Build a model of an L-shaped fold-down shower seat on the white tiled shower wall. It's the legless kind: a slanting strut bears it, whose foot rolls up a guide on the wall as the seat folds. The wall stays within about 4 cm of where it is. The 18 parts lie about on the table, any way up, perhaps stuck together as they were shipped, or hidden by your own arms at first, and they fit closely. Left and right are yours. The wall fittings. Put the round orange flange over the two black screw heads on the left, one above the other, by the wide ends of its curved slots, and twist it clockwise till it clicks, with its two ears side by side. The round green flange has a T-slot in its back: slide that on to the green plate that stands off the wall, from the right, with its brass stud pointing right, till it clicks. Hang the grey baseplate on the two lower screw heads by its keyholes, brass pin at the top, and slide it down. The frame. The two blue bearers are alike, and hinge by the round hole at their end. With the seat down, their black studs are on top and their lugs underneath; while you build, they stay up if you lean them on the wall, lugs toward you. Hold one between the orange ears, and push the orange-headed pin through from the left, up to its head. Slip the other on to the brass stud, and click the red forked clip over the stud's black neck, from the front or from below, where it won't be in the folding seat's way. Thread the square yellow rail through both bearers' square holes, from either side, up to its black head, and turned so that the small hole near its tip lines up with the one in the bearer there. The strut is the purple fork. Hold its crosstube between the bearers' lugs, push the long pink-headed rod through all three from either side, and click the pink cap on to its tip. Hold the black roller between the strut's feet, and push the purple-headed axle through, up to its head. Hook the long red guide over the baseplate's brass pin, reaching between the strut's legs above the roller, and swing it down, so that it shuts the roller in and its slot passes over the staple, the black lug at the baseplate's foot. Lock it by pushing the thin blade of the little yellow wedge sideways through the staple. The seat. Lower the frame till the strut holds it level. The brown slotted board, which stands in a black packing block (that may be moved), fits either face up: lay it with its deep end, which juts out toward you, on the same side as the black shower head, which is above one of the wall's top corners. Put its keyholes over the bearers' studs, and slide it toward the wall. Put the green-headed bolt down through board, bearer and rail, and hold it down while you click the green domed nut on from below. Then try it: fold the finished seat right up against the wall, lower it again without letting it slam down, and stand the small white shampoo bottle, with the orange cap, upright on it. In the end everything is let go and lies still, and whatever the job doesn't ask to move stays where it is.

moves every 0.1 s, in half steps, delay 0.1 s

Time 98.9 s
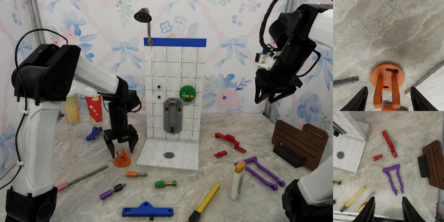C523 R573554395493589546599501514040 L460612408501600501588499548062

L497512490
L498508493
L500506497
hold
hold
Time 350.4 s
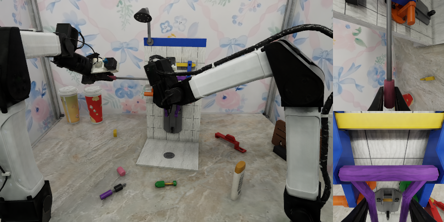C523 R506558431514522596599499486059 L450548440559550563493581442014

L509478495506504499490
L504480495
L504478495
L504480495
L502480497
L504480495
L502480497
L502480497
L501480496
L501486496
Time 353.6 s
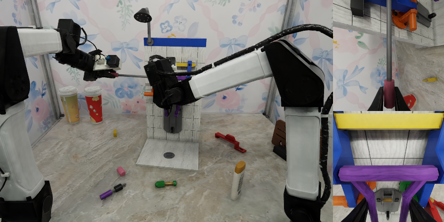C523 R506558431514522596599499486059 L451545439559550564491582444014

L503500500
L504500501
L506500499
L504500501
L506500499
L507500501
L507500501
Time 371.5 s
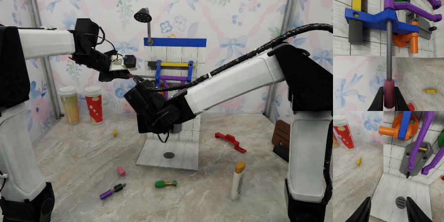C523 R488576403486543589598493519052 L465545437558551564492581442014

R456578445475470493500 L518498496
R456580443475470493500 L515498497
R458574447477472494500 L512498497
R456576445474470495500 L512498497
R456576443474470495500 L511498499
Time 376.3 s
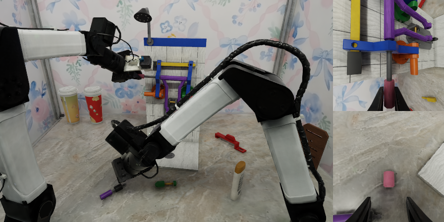C523 R467610384459571557581499559052 L476545435556551566492582443014

L520500503
L515500504
L512498504
L512498504
L512498504
L512498504
L511498506
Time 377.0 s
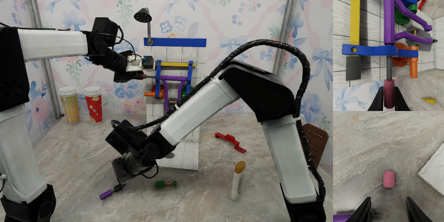C523 R467610384459571557581499559052 L478545434556551565492582443014

L509498505
L503498502
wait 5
L504498498
L510498497501502498490
L511498499
L514498498
L517498498
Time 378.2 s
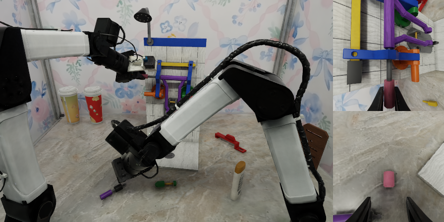C523 R467610384459571557581499559052 L479545435557551565492582443014

L520498498
L522498497
L525498497
L523498500
L527498498
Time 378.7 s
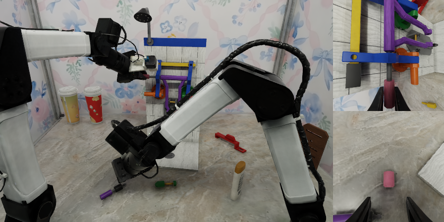C523 R467610384459571557581499559052 L481545434557551564493581442014

L531498499
L526498500
L519498502
L513496503
L509496505
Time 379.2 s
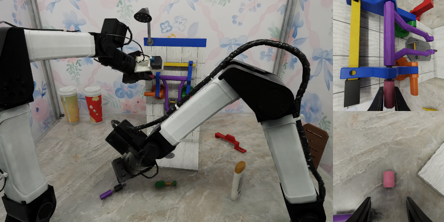C523 R467610384459571557581499559052 L486545433559550563492582443014

L506496505
L502498504
L502498504
L502498504
L502498504
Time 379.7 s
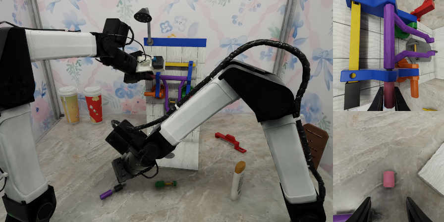C523 R467610384459571557581499559052 L486545434559550563492582443014

L503498502
hold
hold
hold
hold
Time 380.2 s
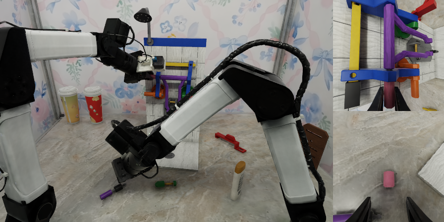C523 R467610384459571558581499559052 L487545434558550564493582443014

hold
hold
hold
hold
hold
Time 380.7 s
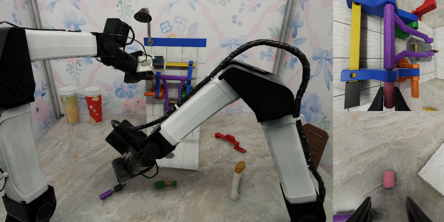C523 R467610384459571558581499559052 L487545434558550564493582443014

hold
hold
hold
hold
hold
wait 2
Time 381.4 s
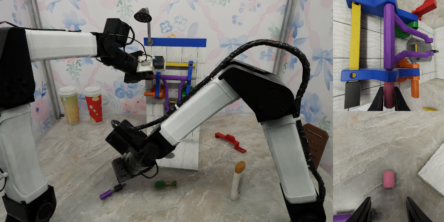C523 R467610384459571558581499559052 L487545434557550564492582443014

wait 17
R494510511
R488520519
R488522519
R490528520500498500500
R489528517
R488526516
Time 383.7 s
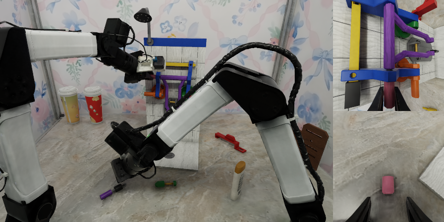C523 R465613387459570559582499558052 L487545434557550565492582443014

R486524514
R487522510
R485520509497494500500
R487520507497494500500
R488520506496496499500
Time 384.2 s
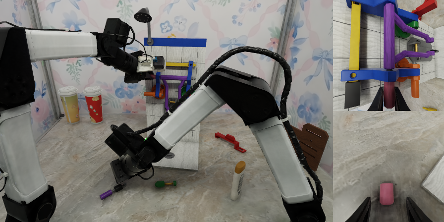C523 R464615390459570559581498558052 L487545434557550565492582443014

R491520505
R490516503
R496516499
R498516499
R500516497496496499500
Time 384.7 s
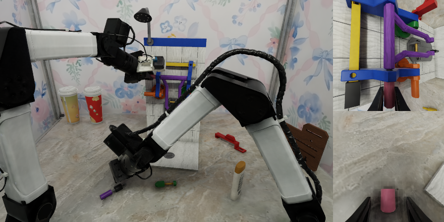C523 R462616391459569559581499558052 L487545434557550565492582443014

R500516497496496499500
R500516497
R501516498
R502512497
R501508498
hold
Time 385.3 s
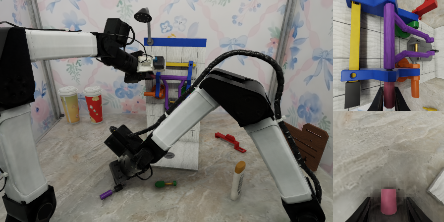C523 R462617391458571557580500559052 L487545434557550565492582443014

hold
hold
R503502500
R503502500
R503502500
hold
R503502500
R503502500
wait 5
R503502500
hold
R503502500501500498460
R503502500501500498460
R503502500501500498478
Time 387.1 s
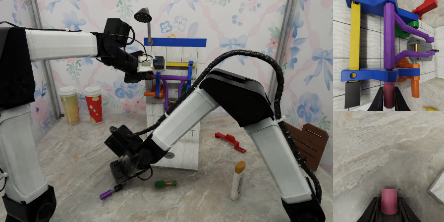C523 R462618390458571557580500560021 L487545434557550565492582443014

R500500500500500500490
R500500500500500500491
R500500500500500500491
hold
hold
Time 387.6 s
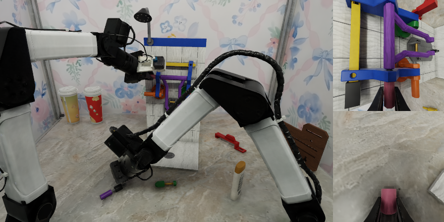C523 R462618390458571557580500560021 L487545434557550565492582443014

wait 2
R500478500
R503458500
R513432500502498494490
R520406500503494490490
R542376502506486482490
R558350504509478479490
R577344502510472475490
R590354492509468472490
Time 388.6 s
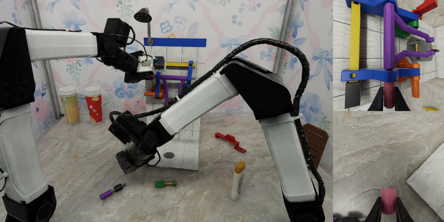C523 R472602391464575556575487565021 L487545434557550565492582443014

R600376479506466467490
R609396468504464462490
R618414463501464460490
R623422460499462459490
R618436460496464463490
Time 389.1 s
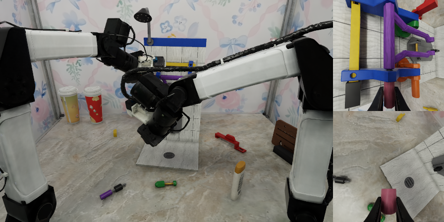C523 R491581389469578554557470576021 L487545434557550565492582443014

R608446463495466468490
R600454464492468471490
R594456467490468474490
R592454470487466477490
R588446472486466482490
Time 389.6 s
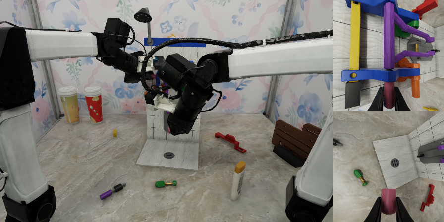C523 R511573385477585547537463585021 L487545434557550565492582443014

R580428489482460494490
R573414504478454503490
R550418527479456514490
R524430534481458521490
R500448536483458525490
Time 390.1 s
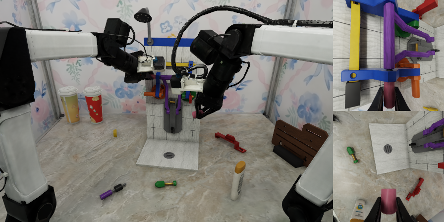C523 R527561394472589536524471592021 L487545434557550565492582444014

R493458541486464527490
R494456546491468531490
R494448549496472535490
R499444553502476537490
R504444554504478537490
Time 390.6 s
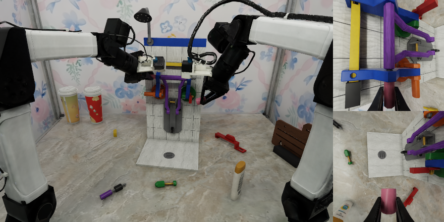C523 R530557410457587527517479596021 L487545434557550565492582444014

R508444552507478536490
R510444549510480536490
R510448539511482531490
R506450528511482529490
R501450521510484526490
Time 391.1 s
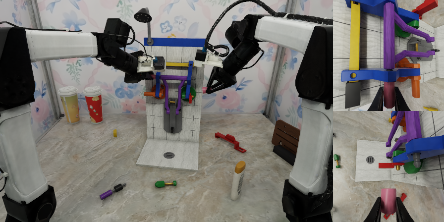C523 R537553423445579528516477596021 L487545434557550565492582444014

R499454514509486525490
R495460503507488521490
R483462499505488517490
R471464498505490517490
R468464498505490517490
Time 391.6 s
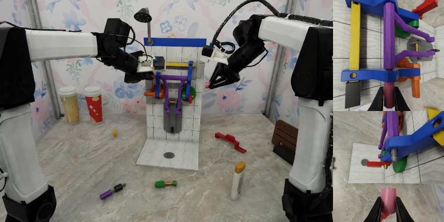C523 R538551428439574529514474596021 L487545434557550565492582444014

R470466497503492515490
R469466501504492514490
R466464504506492515490
R466464498506494515490
R469466494503494515490
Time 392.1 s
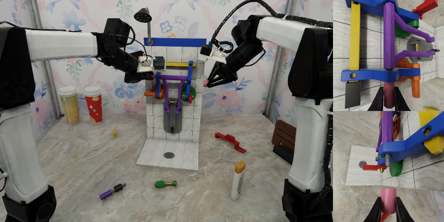C523 R537551430438573529514473595021 L487545434557550565492582444014

R475466490502494514490
R479468488500494513490
R479468488501494511490
R479470488501494511490
R480474487500496510490
